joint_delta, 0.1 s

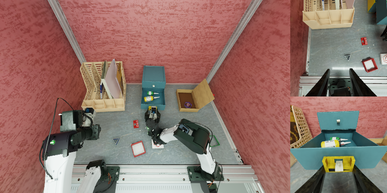R joints 55 123 54 59 58 11, 385 -4 96, 99 -6 -9, -6 -100 -1, 59. L joints 10 47 65 -78 5 8, 177 321 235, 51 0 -86, 1 -100 0, 49. Camera -47 59 799, 63 -1 -78, 0 -100 1

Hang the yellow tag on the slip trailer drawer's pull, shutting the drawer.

R456534550492442471459 L500500500500500500499
